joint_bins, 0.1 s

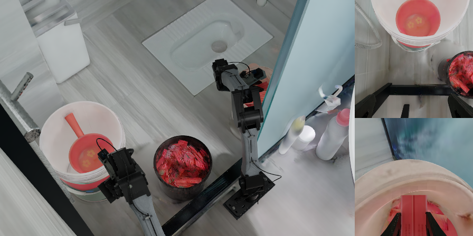R joints -28 126 93 -61 67 97, 280 -548 306, -46 -79 -40, -85 52 -5, 32. L joints -15 77 98 -84 -8 -14, 273 167 506, 48 1 -87, 1 -100 0, 92. Camera -224 349 1874, 35 -31 -89, -66 -75 0

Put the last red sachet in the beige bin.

128 129 129 127 126 128 58 128 128 128 128 128 128 255
